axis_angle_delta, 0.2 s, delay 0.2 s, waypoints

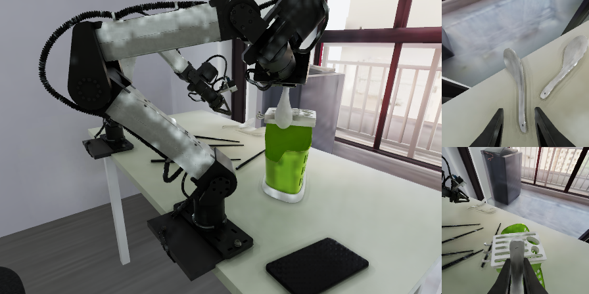R 227 -291 286, 81 46 -36, 50 -87 0, 14. L 468 224 72, 63 -40 -67, -53 -85 0, 37. Camera -265 -705 362, 56 75 -36, 80 -60 0

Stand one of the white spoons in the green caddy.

right position: 0.6 -0.7 1.2; rotation: 0.12 -0.99 0.11 4.0; gripper: 1.0
left position: 0.0 -0.8 -1.3; rotation: -0.28 -0.16 -0.95 2.1; gripper: 3.7
